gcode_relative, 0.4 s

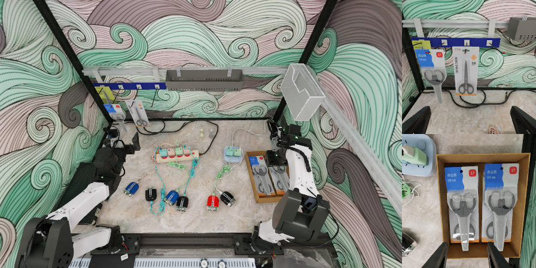R 305 -396 175, 28 0 -96, 4 -100 1, 47. L 397 285 271, 100 1 -1, 1 -100 0, 95. Camera -108 -69 883, 64 1 -77, 0 -100 -1

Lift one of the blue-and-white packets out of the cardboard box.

T1 G91 G1 X0.3 Y-24.7 Z-8.2 A0.5 B3.9 C-1.1 S46.3
